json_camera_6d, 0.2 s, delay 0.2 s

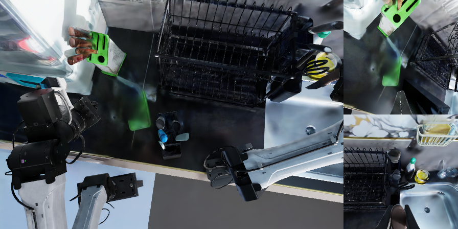R 382 -98 472, 19 -63 75, 98 19 -8, 18. L -216 -26 612, 18 -43 88, 81 -45 -38, 0. Camera 837, 1 -28 -96
{"right": {"position": [0.382, -0.098, 0.472], "rotation": [0.093, -0.752, -0.653, 0.977, 0.195, -0.084], "gripper": 0.018}, "left": {"position": [-0.216, -0.026, 0.612], "rotation": [-0.560, -0.783, -0.270, 0.809, -0.447, -0.381], "gripper": 0.000}}

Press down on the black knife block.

{"right": {"position": [0.354, -0.100, 0.479], "rotation": [0.040, -0.853, -0.521, 0.967, 0.164, -0.195], "gripper": 0.000}, "left": {"position": [-0.170, 0.016, 0.629], "rotation": [-0.597, -0.787, -0.154, 0.752, -0.482, -0.449], "gripper": 0.000}}
